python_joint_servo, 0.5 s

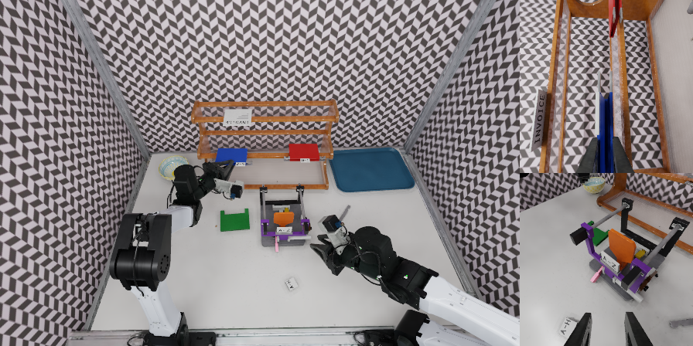R joints 44 51 29 -9 -3 2, 224 -84 164, 59 63 -51, 70 -71 -6, 32. L joints -4 105 55 45 36 91, 496 173 194, 76 -64 -8, -9 2 -100, 14. Camera -104 64 875, 64 1 -77, -1 -100 -2
right.servo_j([0.765, 0.888, 0.512, -0.151, -0.044, 0.030])
right.gripper.move(0.032)
left.servo_j([-0.069, 1.840, 0.957, 0.792, 0.630, 1.595])
left.gripper.move(0.014)

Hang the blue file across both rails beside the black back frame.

left.servo_j([-0.202, 1.618, 1.096, 0.135, 0.491, 1.493])
left.gripper.move(0.000)
